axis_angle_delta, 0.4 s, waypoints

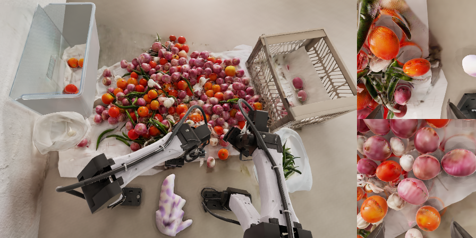R 233 -240 104, 24 9 -97, -51 -83 -20, 68. L 167 12 102, -3 21 -98, -100 -2 2, 63. Camera 53 -13 837, 34 0 -94, 4 -100 1

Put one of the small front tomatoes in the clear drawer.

right position: 1.9 1.7 -7.3; rotation: 0.95 -0.29 0.06 2.9; gripper: 6.7
left position: -0.1 1.3 -7.8; rotation: -0.65 0.35 -0.67 1.4; gripper: 6.2
